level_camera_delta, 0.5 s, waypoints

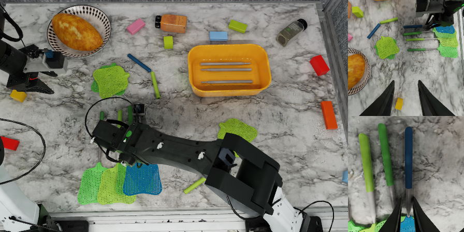R -80 836 228, 0 95 31, 100 0 2, 21. L -302 678 351, 46 89 -3, -3 -1 -100, 45. Camera 850, 2 93 36, 100 -2 0

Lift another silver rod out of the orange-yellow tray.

R551440541501471495501 L502501500500500500501
